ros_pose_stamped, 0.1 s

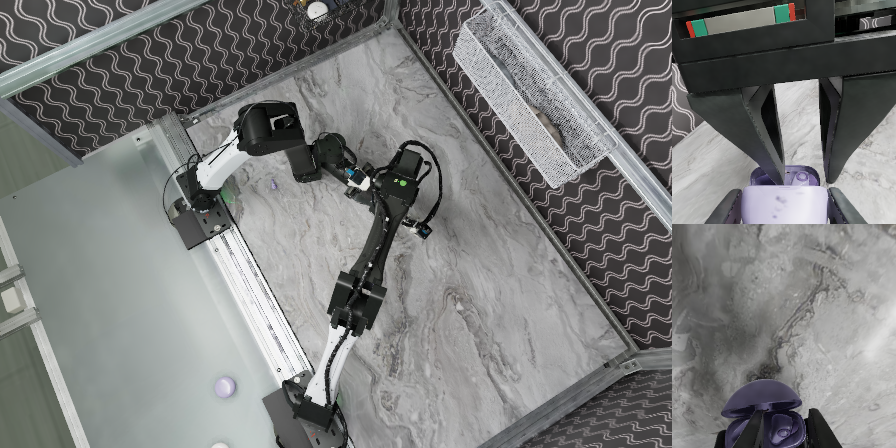R 401 27 85, 11 15 -98, -94 -30 -15, 26. L 405 56 79, 39 -92 -6, -89 -36 -28, 49. Camera 84 -261 1238, 15 26 -95, 87 -50 0
right_pose: {position: {x: 0.4011, y: 0.0271, z: 0.0848}, orientation: {x: -0.806, y: 0.585, z: 0.000, w: 0.094}}
right_gripper: {position: 0.0255}
left_pose: {position: {x: 0.4047, y: 0.0560, z: 0.0787}, orientation: {x: 0.545, y: -0.482, z: 0.619, w: 0.295}}
left_gripper: {position: 0.0491}

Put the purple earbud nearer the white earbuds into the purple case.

right_pose: {position: {x: 0.4015, y: 0.0263, z: 0.0880}, orientation: {x: -0.803, y: 0.588, z: -0.002, w: 0.095}}
right_gripper: {position: 0.0260}
left_pose: {position: {x: 0.4041, y: 0.0555, z: 0.0788}, orientation: {x: 0.541, y: -0.486, z: 0.618, w: 0.300}}
left_gripper: {position: 0.0060}
